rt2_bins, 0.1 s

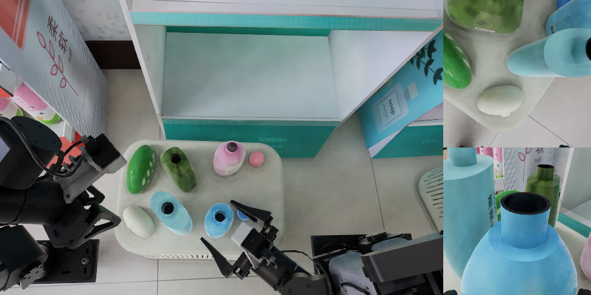R 59 -26 89, 64 75 -16, 76 -65 3, 82. L 77 162 171, 2 -53 -85, -73 -59 35, 52. Camera 5 9 703, 31 -6 -95, -2 -100 5

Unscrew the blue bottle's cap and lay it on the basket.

0 128 127 128 126 128 128 24 128 128 128 128 128 128 108
